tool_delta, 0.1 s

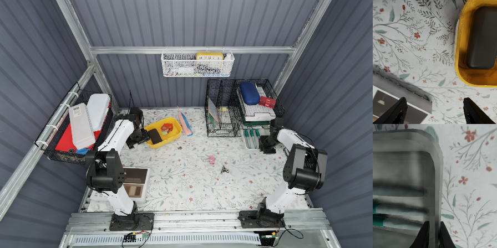R 439 825 478, 0 98 22, 0 22 -98, 11. L -257 765 478, -8 99 15, 85 -1 52, 73. Camera 895, 0 78 63, 100 0 0

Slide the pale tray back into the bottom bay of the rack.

R497474514497501500489 L500500500500500500499
